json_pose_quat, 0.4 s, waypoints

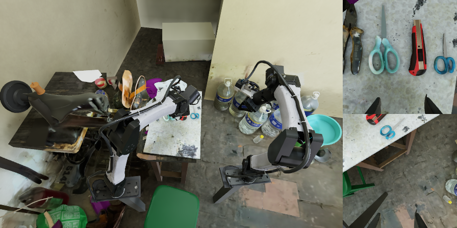R 270 -312 225, 33 36 -87, 71 -70 -2, 34. L 338 -15 137, 51 0 -86, 0 -100 0, 47. Camera -200 50 905, 56 -3 -83, -10 -99 -3
{"right": {"position": [0.270, -0.312, 0.225], "rotation": [0.106, -0.894, -0.371, -0.230], "gripper": 0.034}, "left": {"position": [0.338, -0.015, 0.137], "rotation": [0.001, -0.964, 0.001, -0.265], "gripper": 0.047}}

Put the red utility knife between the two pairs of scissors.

{"right": {"rotation": [0.106, -0.893, -0.371, -0.230], "gripper": 0.035}, "left": {"position": [0.336, -0.014, 0.137], "rotation": [0.003, -0.964, 0.000, -0.265], "gripper": 0.048}}
